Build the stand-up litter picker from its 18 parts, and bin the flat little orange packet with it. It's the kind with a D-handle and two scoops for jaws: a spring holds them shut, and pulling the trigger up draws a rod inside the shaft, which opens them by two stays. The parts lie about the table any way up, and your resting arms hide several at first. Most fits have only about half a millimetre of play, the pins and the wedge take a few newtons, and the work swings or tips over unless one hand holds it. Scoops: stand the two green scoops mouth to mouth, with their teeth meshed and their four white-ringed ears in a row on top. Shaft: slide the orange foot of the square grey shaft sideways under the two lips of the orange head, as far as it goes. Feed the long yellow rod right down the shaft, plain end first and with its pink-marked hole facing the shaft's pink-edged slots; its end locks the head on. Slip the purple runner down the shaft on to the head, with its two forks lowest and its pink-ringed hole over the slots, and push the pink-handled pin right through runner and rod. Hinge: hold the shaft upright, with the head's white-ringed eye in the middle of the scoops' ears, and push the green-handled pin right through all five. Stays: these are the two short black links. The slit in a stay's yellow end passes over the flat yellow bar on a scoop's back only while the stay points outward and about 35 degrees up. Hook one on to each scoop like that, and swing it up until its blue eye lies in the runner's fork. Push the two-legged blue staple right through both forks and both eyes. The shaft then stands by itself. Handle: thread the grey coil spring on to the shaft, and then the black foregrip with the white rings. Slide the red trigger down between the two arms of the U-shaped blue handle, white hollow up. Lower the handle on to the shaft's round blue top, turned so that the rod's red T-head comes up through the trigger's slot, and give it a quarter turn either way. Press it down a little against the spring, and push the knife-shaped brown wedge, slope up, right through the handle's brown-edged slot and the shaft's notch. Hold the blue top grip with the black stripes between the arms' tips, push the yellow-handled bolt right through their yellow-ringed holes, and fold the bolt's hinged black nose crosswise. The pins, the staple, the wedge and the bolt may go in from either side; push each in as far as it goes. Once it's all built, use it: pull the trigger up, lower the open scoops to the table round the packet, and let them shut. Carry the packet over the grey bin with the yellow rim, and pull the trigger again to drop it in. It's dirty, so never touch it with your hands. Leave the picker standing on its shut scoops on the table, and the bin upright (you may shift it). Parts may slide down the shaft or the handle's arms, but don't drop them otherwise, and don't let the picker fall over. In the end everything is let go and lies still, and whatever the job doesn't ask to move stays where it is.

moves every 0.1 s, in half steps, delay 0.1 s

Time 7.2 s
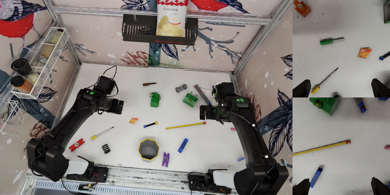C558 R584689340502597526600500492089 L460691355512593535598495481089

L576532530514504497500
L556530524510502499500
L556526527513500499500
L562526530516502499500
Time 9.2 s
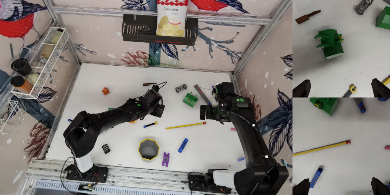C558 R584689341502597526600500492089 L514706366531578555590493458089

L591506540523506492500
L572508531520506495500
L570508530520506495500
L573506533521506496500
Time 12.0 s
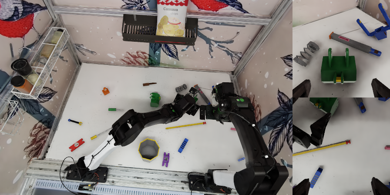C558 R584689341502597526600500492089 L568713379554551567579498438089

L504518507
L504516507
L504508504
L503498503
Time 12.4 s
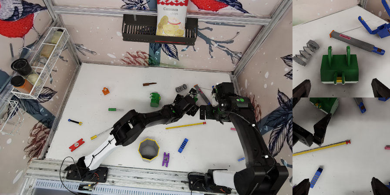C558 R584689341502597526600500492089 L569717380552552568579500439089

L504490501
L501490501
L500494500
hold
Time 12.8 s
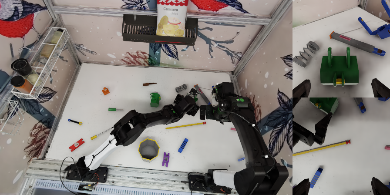C558 R584689341502597526600500492089 L569716380553550569579500439089

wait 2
L505514514
L509528527
L511528526
L508546523
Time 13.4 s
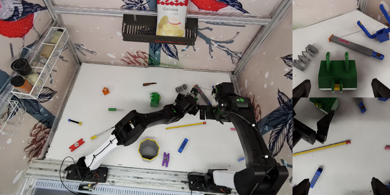C558 R584689341502597526600500492089 L572716382554548569579500439089

L504550521
L505546526
L500542523
L497540520496500504500
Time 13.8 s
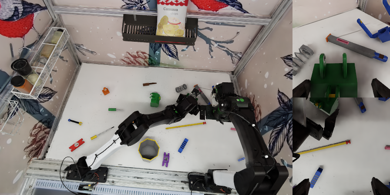C558 R584689341502597526600500492089 L575719384554547570579500439089

L493544518494500506500
L493550515493500507500
L493556515493500507500
L491560514491500508500
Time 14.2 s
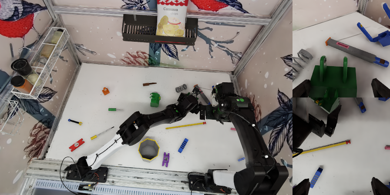C558 R584689341502597526600500492089 L576719386555545571579499439089

L488566514490500510500
L486566511488500511500
L481564507488500511500
L479566504487500512500
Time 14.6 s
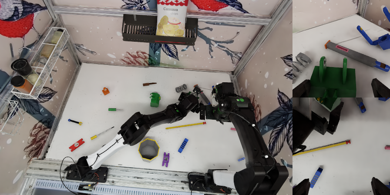C558 R584689341502597526600500492089 L578719387556543571579499439089

L479566504487500512500
L479566504487500512500
L479566504487500512500
L479564504487500512500
L479562504488500514500
L479562501488500514500
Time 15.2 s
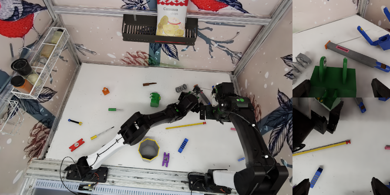C558 R584689341502597526600500492089 L577719388556543571579498439089

L482560495490500513500
L487556490490500513500
L493556481490502513500
L499554476488504511500
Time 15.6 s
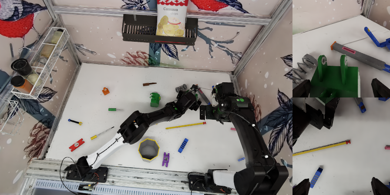C558 R584689341502597526600500492089 L574720392553543573581499442089

L506550469490506510500
L511534468491508505500
L515524466493508504500
L513524468493508504500
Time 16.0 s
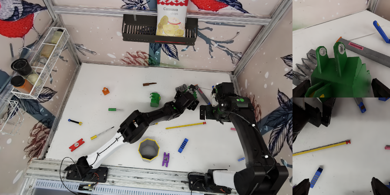C558 R584689341502597526600500492089 L572723393551545573582500443089

L513524468493508504500
L513524468493508504500
L513524468493508504500
L513524468491508505500
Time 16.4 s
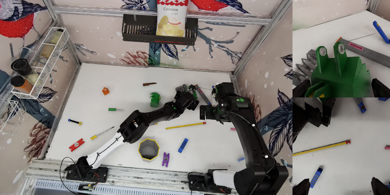C558 R584689341502597526600500492089 L572723393551545573582500443089

L513524468491508505500
L513524468491508505500
L513524468491508505500
L513524468491508505500
L500500500500500500500
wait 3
L499498487
L499494476499502501500
L495492466
L494484459496504504500
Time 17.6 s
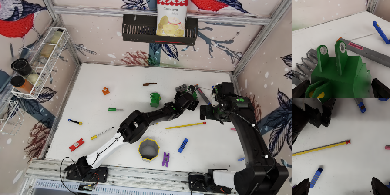C558 R584689341502597526600500492089 L572724392552545573582499443090

L495474457497504506500
L499460459497506503500
L508428470504504496500
L516376488513502488500
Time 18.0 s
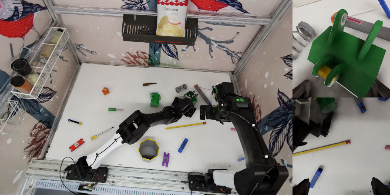C558 R584689341502597526600500492089 L568733385549556567581501441089

L514370486514502489500
L514364486516502488500
L514364497519502485500
L517364509522500482500
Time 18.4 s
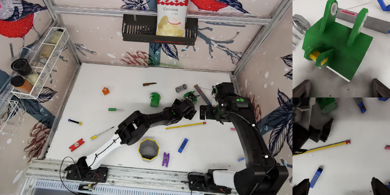C558 R584689341502597526600500492089 L568733379548561563579501439089

L519362520523498481500
L519362523524498479500
L519362523524498479500
L519364523524498479500
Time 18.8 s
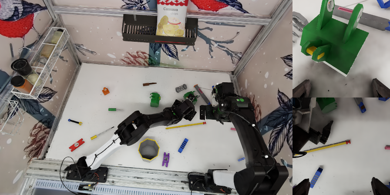C558 R584689341502597526600500492089 L568733378548562562578501438089

L521366524523498478500
L519370526522496476500
L516386526520494478500
L514414523516494479500
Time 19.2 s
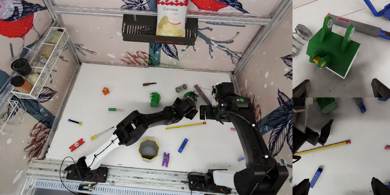C558 R584689341502597526600500492089 L569722379550557565578502438089

L512450516510496485500
L508482509504498493500
L504498504
L503502503
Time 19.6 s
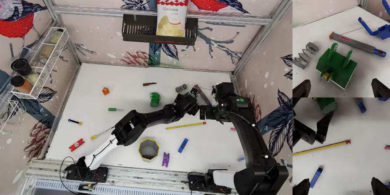C558 R584689341502597526600500492089 L570715381552550569579501439089

L501508501
L500512500
L500514500
L500514500
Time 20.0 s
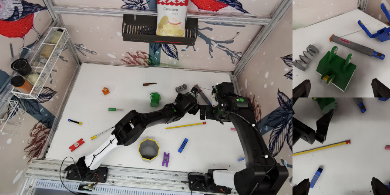C558 R584689341502597526600500492089 L571714381553549569579501439089

L499514499
L499516499
L499518499
L499516499
L488492484
L477468470
L471468478497514503500
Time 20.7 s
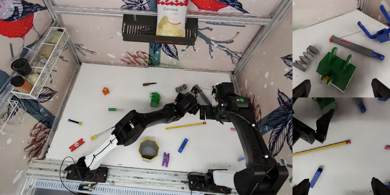C558 R584689341502597526600500492089 L569716381552551568579501439089

L476452490500530500500
L490450510503544494500
L495464527504554493500
L495482532504554493500
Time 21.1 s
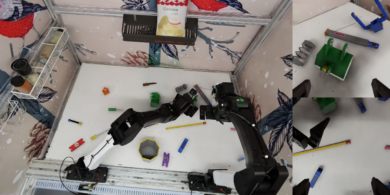C558 R584689341502597526600500492089 L567715380561554558569500427089

L498492524504552496500
L508498509504550496500
L519500493504538496500
L517508492503534497500
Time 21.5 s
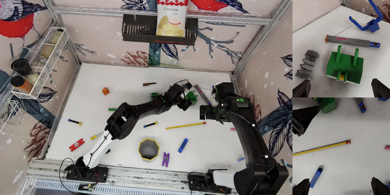C558 R584689341502597526600500492089 L565714387572552546554500416089

L513512493501530499500
L507512502501530499500
L498514510501526499500
L494518511500526500500
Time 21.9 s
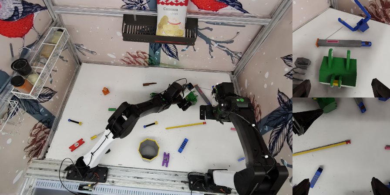C558 R584689341502597526600500492089 L567715387578550538544500410089

L497518506499522501500
L500516497499518501500
L500512492497514503500
L500510489497510503500
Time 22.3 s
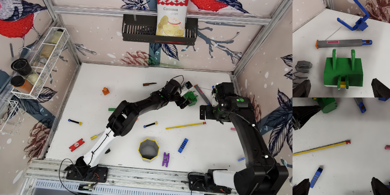C558 R584689341502597526600500492089 L567716388580550533538500407089

L499508493499508501500
L497510494499506501500
L497510497
L496510499
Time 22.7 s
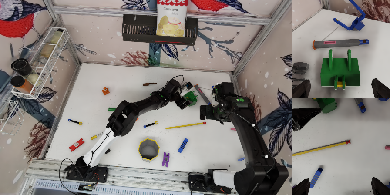C558 R584689341502597526600500492089 L568716387581550530535500406089

L496510501
L496506501
hold
hold
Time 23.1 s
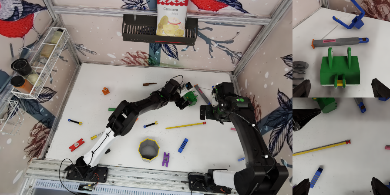C558 R584689341502597526600500492089 L567717388581551529534500406089

hold
L503506500
L504512501
L508516503
L513516504
L517508506
L520500506
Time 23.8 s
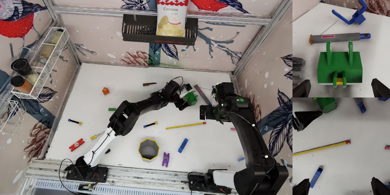C558 R584689341502597526600500492089 L567722388580552529534499406089

L520496503
L521498502
L521502502
L520506503
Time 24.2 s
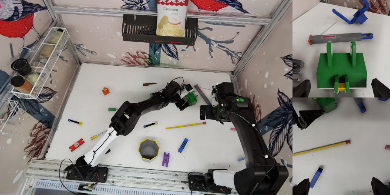C558 R584689341502597526600500492089 L569723389581551529534499406089

L517506503
L517506503
L518506502
L520504503
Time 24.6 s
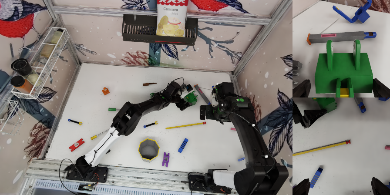C558 R584689341502597526600500492089 L570726390581551529534499406089

L520506500
L520506500
L517502498
L518500496
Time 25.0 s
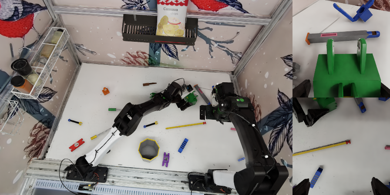C558 R584689341502597526600500492089 L571729392581551529534499406089

L518500496
L521500496
L521502496
L517500495
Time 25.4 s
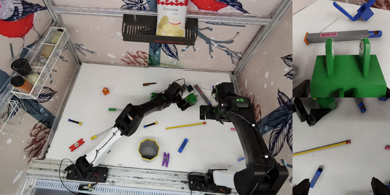C558 R584689341502597526600500492089 L573730392581551529534500406089

L513498493
L510492493
L511490495
L513490493
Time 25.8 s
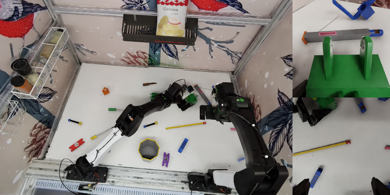C558 R584689341502597526600500492089 L573731392581551529534499406089

L511490495
L511490495
L507494496
hold
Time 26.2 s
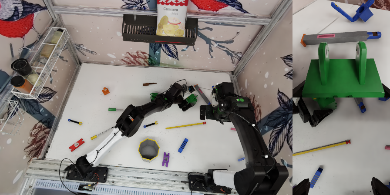C558 R584689341502597526600500492089 L575730391581551530534500406089

hold
L497500503
hold
L499500501500500500460
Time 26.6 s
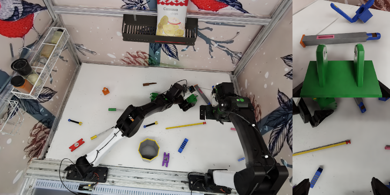C558 R584689341502597526600500492089 L575730391581551530535500406089

L499500501500500500460
L499500501500500500460
L499500501500500500460
L500500500500500500460
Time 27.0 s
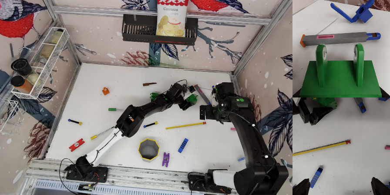C558 R584689341502597526600500492089 L575730391581551530535500406074

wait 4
L500488500
L499476501
L499456501
L500434500
L499386501504502496490
L496340504510502487490
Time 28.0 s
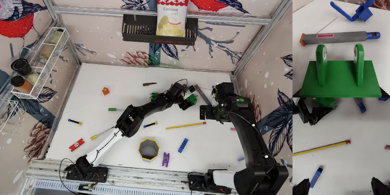C558 R584689341502597526600500492089 L574729390579554529535498406074

L498344507512502486490
L504350504514502483490
L477370505513506485490
L450388503510512487490
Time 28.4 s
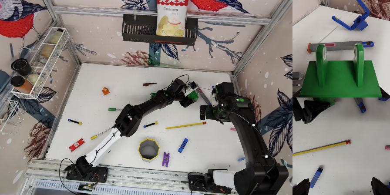C558 R584689341502597526600500492089 L574718390580552529535499406074

L441398504510514487490
L430396514514516486490
L428400511517518483490
L422410500517522486490
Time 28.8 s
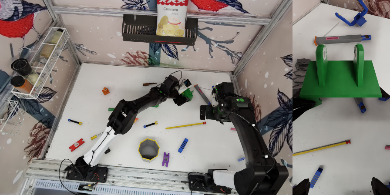C558 R584689341502597526600500492089 L561716391580554524531496405074

L443414496517522486490
L445416495517524486490
L438420493516524488490
L424426487514526489490
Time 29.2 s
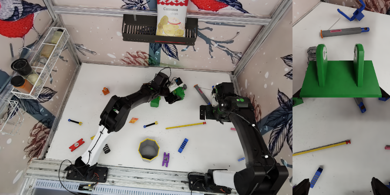C558 R584689341502597526600500492089 L550715391582554519525496403074

L437426492514522489490
L434428492513524490490
L430436484511526492490
L417444477507528493490
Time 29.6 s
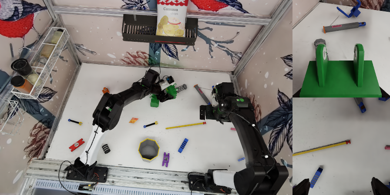C558 R584689341502597526600500492089 L539712392584553514518498402074

L430448479507524493490
L428448480507524493490
L427448476507526493490
L417450471506528494490
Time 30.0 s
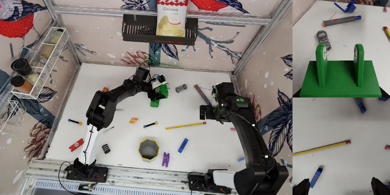C558 R584689341502597526600500492089 L527712393584554508511497401074

L430450473506524494490
L427452473506524494490
L426454469504526496490
L414454469503528494490
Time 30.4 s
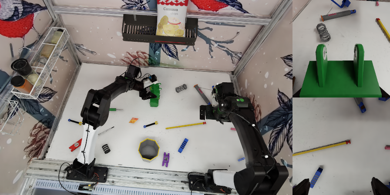C558 R584689341502597526600500492089 L515711392584554501503498400074

L434454475503522494490
L445458475503520494490
L461462471502520493490
L464468471500518494490
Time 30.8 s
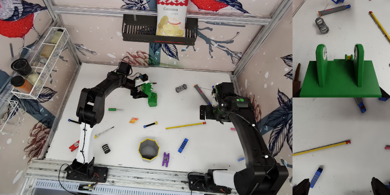C558 R584689341502597526600500492089 L504709392583556497496499400074

L465476472499518493490
L462492478496514493490
L465504481495512491490
L478516480495510491490
